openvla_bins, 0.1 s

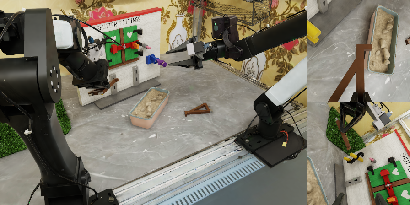R 57 -143 787, -98 19 1, -19 -98 -2, 36. L -148 -52 749, 37 37 85, 93 -13 -34, 9. Camera 545, 0 -83 -56

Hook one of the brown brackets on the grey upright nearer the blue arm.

130 130 125 135 122 124 102 136 126 126 128 136 131 0
